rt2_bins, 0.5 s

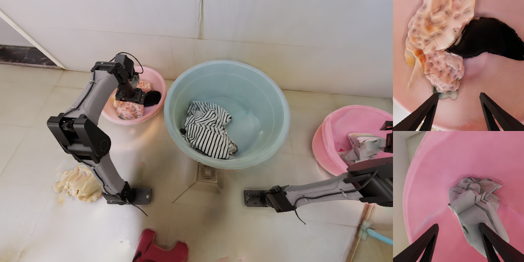R 238 -752 199, 22 -37 -90, -95 15 -29, 73. L 450 329 138, 17 17 -97, -9 -98 -19, 76. Camera 56 -3 728, 37 2 -93, 2 -100 -1

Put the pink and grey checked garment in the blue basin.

0 128 127 128 128 128 129 1 128 128 128 128 128 128 44
